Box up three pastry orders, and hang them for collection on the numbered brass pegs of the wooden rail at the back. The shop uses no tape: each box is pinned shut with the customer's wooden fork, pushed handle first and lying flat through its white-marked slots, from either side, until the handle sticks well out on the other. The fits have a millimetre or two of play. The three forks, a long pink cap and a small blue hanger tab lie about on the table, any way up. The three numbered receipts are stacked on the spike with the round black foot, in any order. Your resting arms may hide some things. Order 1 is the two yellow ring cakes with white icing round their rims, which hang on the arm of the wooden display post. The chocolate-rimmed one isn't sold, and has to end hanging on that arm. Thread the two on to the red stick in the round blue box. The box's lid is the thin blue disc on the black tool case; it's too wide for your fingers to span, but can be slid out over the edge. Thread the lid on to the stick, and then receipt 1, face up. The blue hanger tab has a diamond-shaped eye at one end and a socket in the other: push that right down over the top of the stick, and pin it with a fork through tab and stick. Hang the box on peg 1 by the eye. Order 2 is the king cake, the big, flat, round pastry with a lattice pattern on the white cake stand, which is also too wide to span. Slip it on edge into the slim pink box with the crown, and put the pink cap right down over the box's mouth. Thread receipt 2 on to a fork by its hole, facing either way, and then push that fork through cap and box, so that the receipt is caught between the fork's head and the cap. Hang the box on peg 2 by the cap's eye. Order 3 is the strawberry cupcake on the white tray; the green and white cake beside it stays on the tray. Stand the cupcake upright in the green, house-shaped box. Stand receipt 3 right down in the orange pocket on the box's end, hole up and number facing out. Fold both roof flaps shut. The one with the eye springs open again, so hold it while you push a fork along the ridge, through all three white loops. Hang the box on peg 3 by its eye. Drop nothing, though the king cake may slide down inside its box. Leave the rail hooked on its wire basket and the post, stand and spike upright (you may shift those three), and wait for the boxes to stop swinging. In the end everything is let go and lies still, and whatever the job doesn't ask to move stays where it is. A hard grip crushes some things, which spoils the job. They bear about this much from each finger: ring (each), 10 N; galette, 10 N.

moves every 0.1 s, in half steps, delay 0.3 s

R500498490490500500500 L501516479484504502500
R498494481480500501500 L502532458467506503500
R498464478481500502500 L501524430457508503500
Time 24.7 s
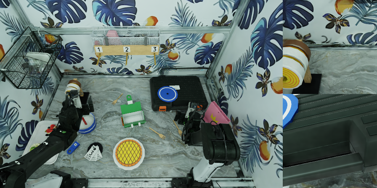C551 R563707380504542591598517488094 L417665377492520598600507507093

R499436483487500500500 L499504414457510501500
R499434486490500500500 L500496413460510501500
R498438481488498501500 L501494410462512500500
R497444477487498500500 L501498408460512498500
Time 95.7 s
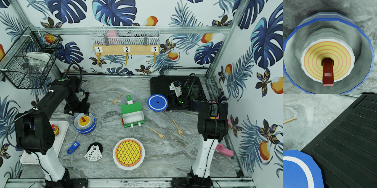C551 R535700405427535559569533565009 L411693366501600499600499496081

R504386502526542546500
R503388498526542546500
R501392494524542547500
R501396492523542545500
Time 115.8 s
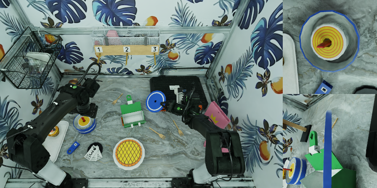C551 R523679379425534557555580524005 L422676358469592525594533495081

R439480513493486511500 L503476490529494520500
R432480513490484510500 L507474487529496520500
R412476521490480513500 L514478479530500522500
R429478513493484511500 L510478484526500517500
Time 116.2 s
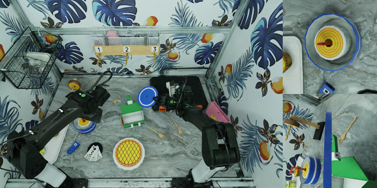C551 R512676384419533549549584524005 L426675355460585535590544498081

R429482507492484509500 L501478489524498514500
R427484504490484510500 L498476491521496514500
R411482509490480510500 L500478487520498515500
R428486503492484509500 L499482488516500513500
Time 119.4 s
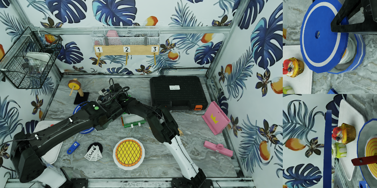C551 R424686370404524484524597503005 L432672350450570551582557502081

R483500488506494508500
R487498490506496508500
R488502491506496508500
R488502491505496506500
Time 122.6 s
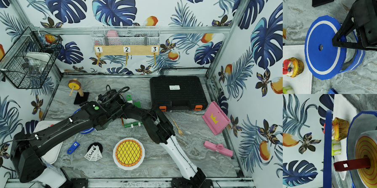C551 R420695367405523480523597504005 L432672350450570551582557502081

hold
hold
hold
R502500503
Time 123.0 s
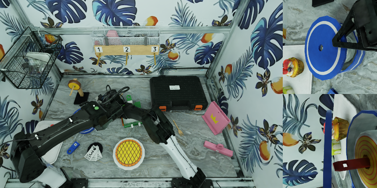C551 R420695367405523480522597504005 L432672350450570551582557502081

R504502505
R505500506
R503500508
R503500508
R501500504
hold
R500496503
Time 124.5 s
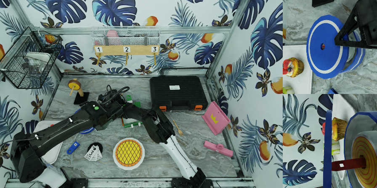C551 R421695367405523480522597504005 L432672350450570551582557502081

hold
hold
hold
hold
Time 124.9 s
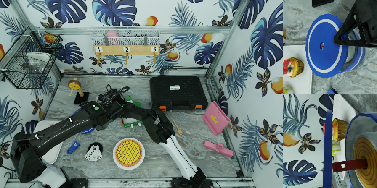C551 R421695368405523480522597504005 L432672350450570551582557502081

hold
R500502500
R500506500
R500508500
R499512498
R500510500
R500510500
R500510500
R499508498
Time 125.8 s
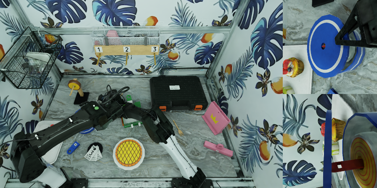C551 R421696368405523480523597504005 L432672350450570551582557502081

R500504500
R500500500
R499500498
hold
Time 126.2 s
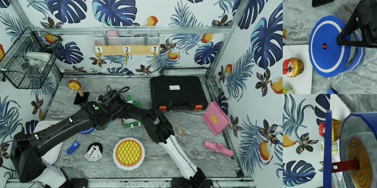C551 R421697368405523480523597503005 L432672350450570551582557502081

hold
hold
R502504499
R502506496
R502506496
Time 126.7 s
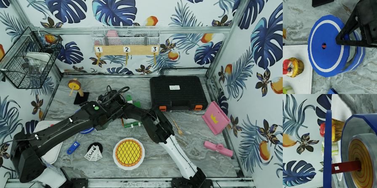C551 R420697368405522480522597505005 L432672350450570551582557502081

R502508499
R500506500500500500500
R500510500
R500516500
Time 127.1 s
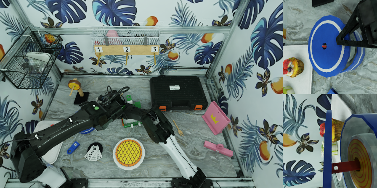C551 R420697368405522480522597505005 L432672350450570551582557502081

R500520500
R502524499
R502526499
R502522499498502497514
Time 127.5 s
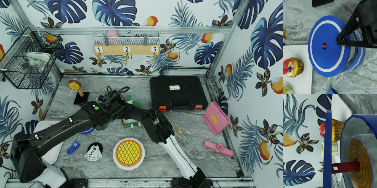C551 R420698368404522480521598505005 L432672350450570551582557502081

R502514499498502497507
R501508502
R501506502
R501506502
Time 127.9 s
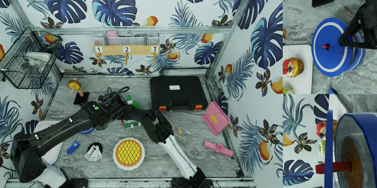C551 R421700368405522480521598505015 L432672350450570551582557502081

R501506502
R500506503
R500504503
hold
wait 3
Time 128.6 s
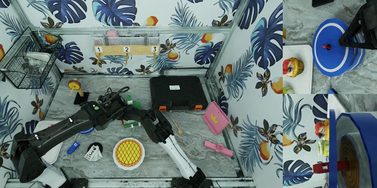C551 R421701368405522480522598505013 L432672350450570551582557502081

R507496499500498500500 L491504502503496488500
R513488500501498502500 L482508506503492475500
R523490500 L457516506502488468500
R532488502 L435518508501484463500
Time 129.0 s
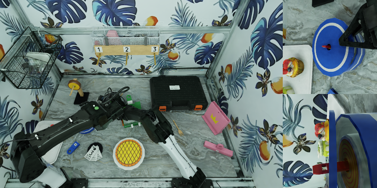C551 R421701368405522480522597505012 L432672350451570551583556502081

R528476503 L447518507500488472500
R525454503507496505500 L451520508499490473500
R527446502507496505500 L450524511499490473500
R528442500505496503500 L443526509499488473500
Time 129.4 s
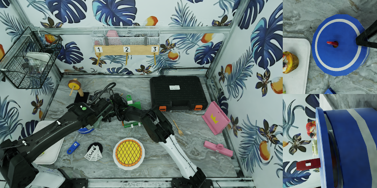C551 R424705368405524480524597502012 L421675349456577546589544512081

R527434502504496505500 L441522509500488472500
R524424501505496506500 L442520510504488469500
R520420497505496506500 L446520512503490472500
R516422495506496508500 L444524513503490472500
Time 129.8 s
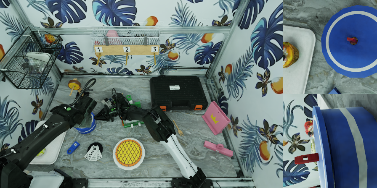C551 R428705369405525481526597501012 L410679349461583540592534520081

R515424493506496508500 L446526515503490472500
R513428494506496508500 L443526515502490473500
R512434496505496506500 L441520516503488472500
R510436497507496505500 L437516517506488472500
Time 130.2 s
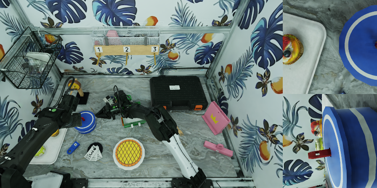C551 R430700370405525481525597501012 L397684349467588535592522532081

R509438495508496507500 L437518517506486472500
R506440495508496507500 L436526515503486475500
R505440496506496508500 L442532513503488478500
R505442496506496508500 L446528512502488480500
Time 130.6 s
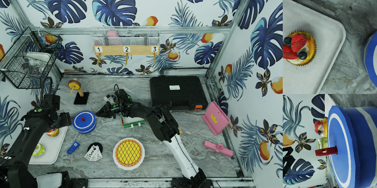C551 R431698370405525481525597501012 L384686348473591531589511545081

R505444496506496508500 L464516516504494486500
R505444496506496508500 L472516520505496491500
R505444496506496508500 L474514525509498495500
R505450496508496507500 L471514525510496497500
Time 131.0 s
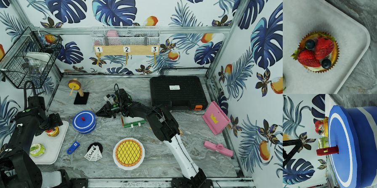C551 R431698370405525481525597501012 L374692347479594526584504554081

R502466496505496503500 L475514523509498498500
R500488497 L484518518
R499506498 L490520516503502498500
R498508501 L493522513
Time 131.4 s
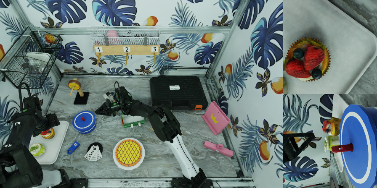C551 R431690370404522481522598505012 L370694348479594527582502557081

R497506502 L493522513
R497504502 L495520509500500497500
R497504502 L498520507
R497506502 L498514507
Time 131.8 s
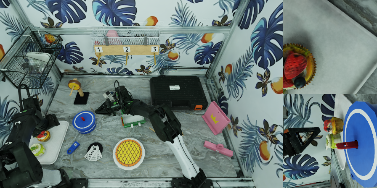C551 R432690369405523480522597505012 L370696349480594527582502557081

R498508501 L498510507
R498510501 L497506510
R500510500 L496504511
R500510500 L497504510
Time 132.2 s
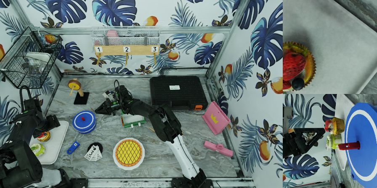C551 R431689370405522480522597506012 L370698348480595526582502557081

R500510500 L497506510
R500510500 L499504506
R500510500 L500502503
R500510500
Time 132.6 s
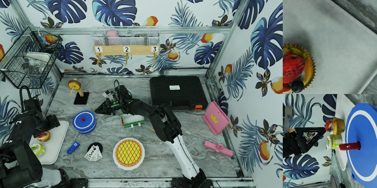C551 R431689370405522480522597506012 L369698349480594527582501557081

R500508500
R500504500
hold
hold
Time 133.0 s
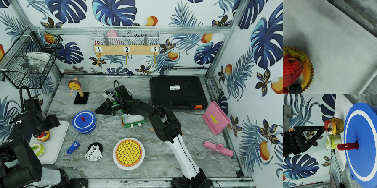C551 R431690370405523480522597505012 L369699350481594527582500557081

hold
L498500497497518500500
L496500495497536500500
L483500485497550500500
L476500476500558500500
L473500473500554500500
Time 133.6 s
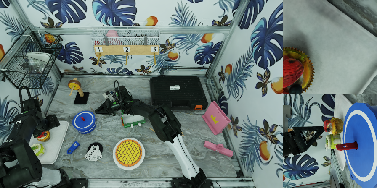C551 R431690370405523480522597505012 L368699349482594528585500553081

L480500475500548500500
L489498483500540500500
L496498488499532498500
L498498491500526497500
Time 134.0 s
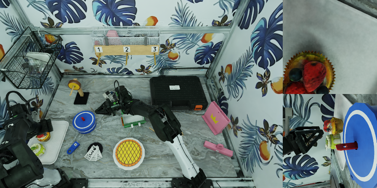C551 R431690370405523480522597505012 L362699345488594531594501534081

L498498494500520497500
L493494495500516497500
L495492497500514497500
L492490499500510497500
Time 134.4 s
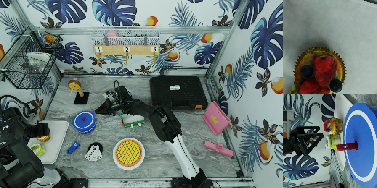C551 R431690370405523480522597505012 L360700342491595532597501523081

L488486501502504499500
L492486506
L496486508
L499486508
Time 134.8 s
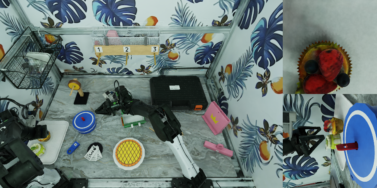C551 R431690370405523480522597505012 L358700340493595530598501520081

L499486508
L499486508
L499486508
L501488507
L502494503
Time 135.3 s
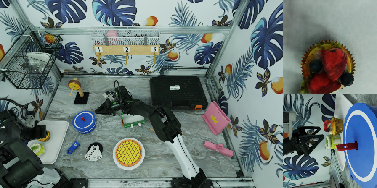C551 R431690370405523480522597505012 L358700340493595531598501520081

hold
hold
hold
hold
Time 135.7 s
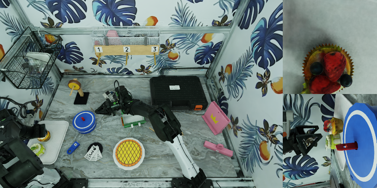C551 R431691370405523480522597505012 L358699341494595532598500519081

hold
L491508512505506503500
L483516524509512508500
L483536526508514507500
L485550522504512505500
L491552512501510502500
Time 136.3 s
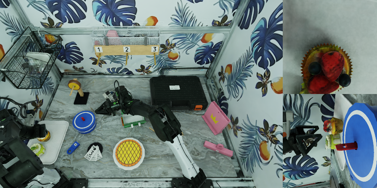C551 R431691370405523480522597505012 L357699342494594533599500517081

L497548505500506500500
L498540504
L500536503
L501530502
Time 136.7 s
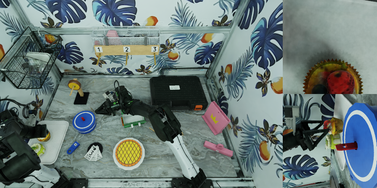C551 R431691370405523480522597505012 L355705345495594534599501512081

L503528500
L503528500499500498500
L507532499
L509530498
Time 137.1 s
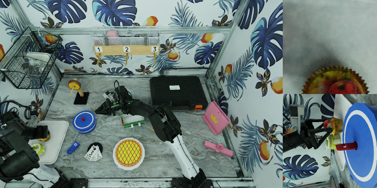C551 R431691370405523480522597505012 L355708345495594535599502511081

L512526496
L512524493498502497500
L511522494
L511520494
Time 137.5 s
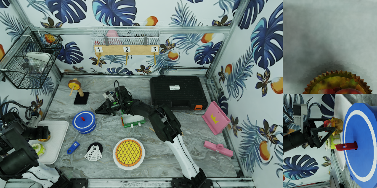C551 R431691370405523480522597505012 L354711346495594534599501511081

L512518496
L512514496
L511514494
L511514494
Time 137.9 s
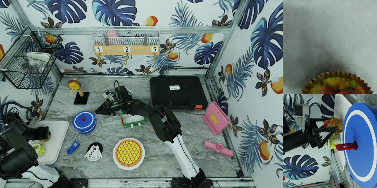C551 R431691370405523480522597505012 L355712345496594534599501511081

L509512495
L504506499
hold
hold
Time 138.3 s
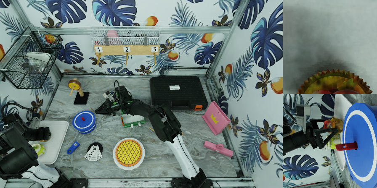C551 R431691370405523480522597505012 L356713344497594533599500511081

hold
hold
hold
L502502499499500498495
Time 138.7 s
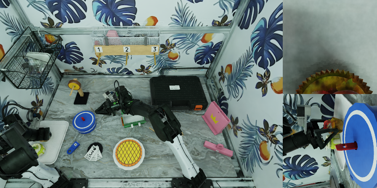C551 R431691370405523480522597505012 L356713345496594533599500511081

L502502499499500498495
L502500499499500498494
L500498500500500500494
L500498500500500500494
L500498500500500500494
L500498500500500500494
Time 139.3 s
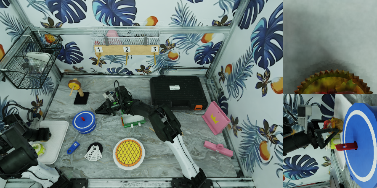C551 R431691370405523480522597505012 L356714345497594533599500511074

L500498500500500500494
L500498500500500500494
L500498500500500500494
L498498501500500500494
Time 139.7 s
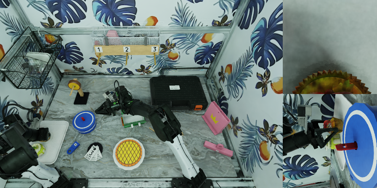C551 R431691370405523480522597505012 L356714345497594533599499511066

L498498501500500500494
L498498501500500500494
L498498501500500500494
L498498501501500502494
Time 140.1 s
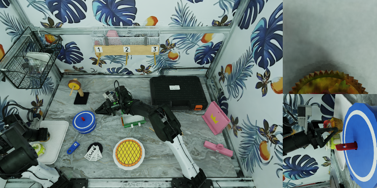C551 R431691370405523480522597505012 L356714344497594533599499511058

L498498501501500502494
L498498501501500502495
L498498501501500502495
L498498501501500502507
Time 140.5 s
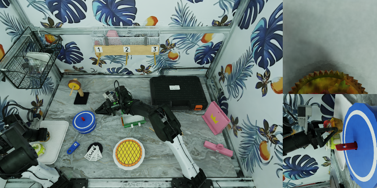C551 R431691370405523480522597505012 L356714344497594533599499511053

hold
hold
hold
R498480501 L499478498
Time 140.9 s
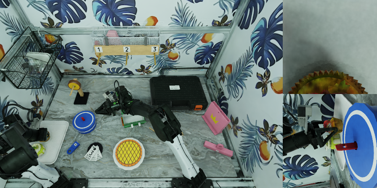C551 R431691370405523480522597505012 L356714344497594533599499511053

R497460502497500500500 L499458496
R501434504 L504436486499502498500
R503404508501502502500 L508418478498502497500
R514402514502504503500 L515408473
R526406520504506505500 L521408468496496495500
R525420521507506505500 L520436471496496495500
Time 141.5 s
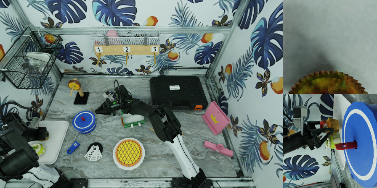C551 R431689370405524479524597502012 L356707344497594533600500509053

R536436536508510507500 L538454480496486495500
R545444544509512508500 L554466488496478495500
R553454547509514508500 L571470500495476497500
R556462548509514508500 L582476504496478498500
